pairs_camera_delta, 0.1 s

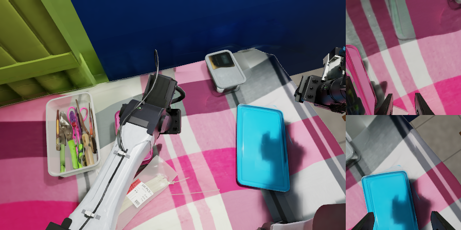R 381 -51 614, 12 1 99, 95 29 -12, 70. L -14 24 668, 19 8 98, 98 -2 -19, 29. Camera 757, 0 -41 -91

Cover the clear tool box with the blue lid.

R: position x=+0 y=+0 z=+0 | L: position x=+37 y=+3 z=+14 rotation rx=-2.0 ry=+3.1 rz=+0.6 grip=-5
